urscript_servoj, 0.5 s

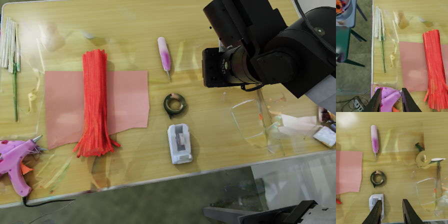R joints 29 92 89 -64 14 29, 344 -165 217, 45 -3 -89, -5 -100 0, 31. L joints -2 75 68 -45 1 0, 350 295 214, 60 -4 -80, -5 -100 1, 30. Camera 121 15 632, 33 -14 -93, -18 -98 9
servoj([0.5091, 1.6095, 1.5546, -1.1121, 0.2481, 0.5118]) # right
rq_move(169) # right
servoj([-0.0394, 1.3175, 1.1878, -0.7927, 0.0126, 0.0020]) # left
rq_move(171) # left

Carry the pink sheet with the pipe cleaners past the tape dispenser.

servoj([0.6246, 1.8047, 1.5975, -0.9935, 0.3288, 0.6747]) # right
rq_move(172) # right
servoj([-0.1088, 1.3772, 1.0245, -0.5127, -0.0335, -0.0484]) # left
rq_move(172) # left
